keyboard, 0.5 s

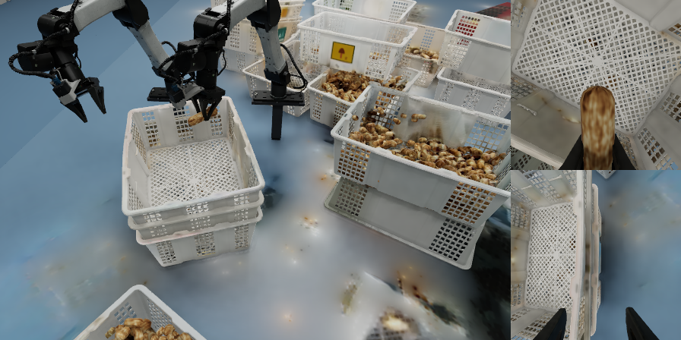R -458 534 809, 40 81 -43, -91 32 -25, 55. L -152 559 842, -15 97 -20, -69 4 72, 23. Camera 911, 0 68 73, 100 0 0

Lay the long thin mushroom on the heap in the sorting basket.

R> x1 L> d111 r25 s56 k3 q21 j3 x2
